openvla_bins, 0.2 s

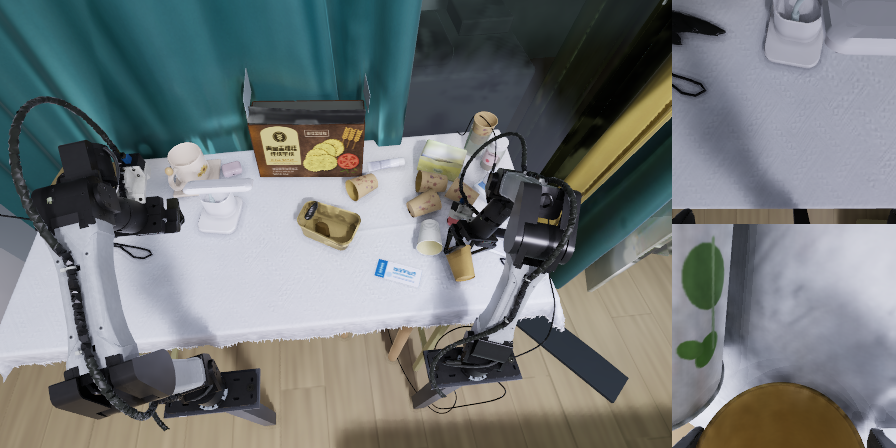R 333 74 985, -38 66 65, 90 9 44, 78. L -354 -5 715, -1 8 100, 99 -10 2, 93. Camera 914, -2 -53 -84

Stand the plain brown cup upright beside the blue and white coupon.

128 128 128 128 128 128 184 128 128 128 128 128 128 255
